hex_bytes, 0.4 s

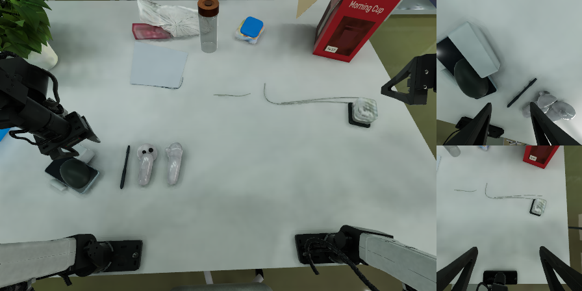R 354 242 222, -1 86 51, 100 -2 5, 94. L -361 455 199, 3 100 3, 78 -4 62, 59. Camera 559, 1 91 41, 100 -1 0

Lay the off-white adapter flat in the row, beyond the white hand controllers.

8008008008008008000009956EC7F880E8075D45E1
